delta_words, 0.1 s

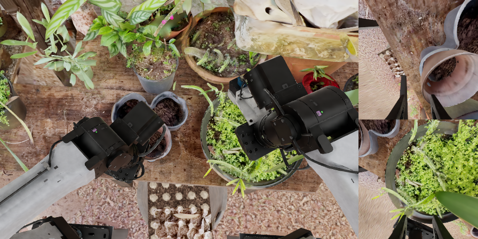R 153 575 174, -8 98 18, 89 -1 46, 36. L -105 673 151, 7 99 13, 38 -15 91, 36. Camera 797, 0 94 35, 100 0 0

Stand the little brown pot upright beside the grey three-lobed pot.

R right 0 tipaway 0 open 1 L right 8 down 37 away 16 tipaway 2 ccw 1 open 1
